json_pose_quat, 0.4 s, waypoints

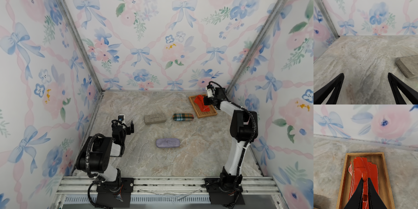R 581 -312 82, 74 15 -65, 19 -98 -1, 9. L 367 298 71, 95 3 -31, 2 -100 -2, 93. Camera -126 88 875, 63 -1 -77, 0 -100 2
{"right": {"position": [0.581, -0.312, 0.082], "rotation": [0.045, -0.905, -0.084, -0.414], "gripper": 0.009}, "left": {"position": [0.367, 0.298, 0.071], "rotation": [0.016, -0.811, -0.002, -0.585], "gripper": 0.093}}

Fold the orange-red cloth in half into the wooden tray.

{"right": {"position": [0.589, -0.338, 0.071], "rotation": [0.044, -0.905, -0.093, -0.412], "gripper": 0.005}}
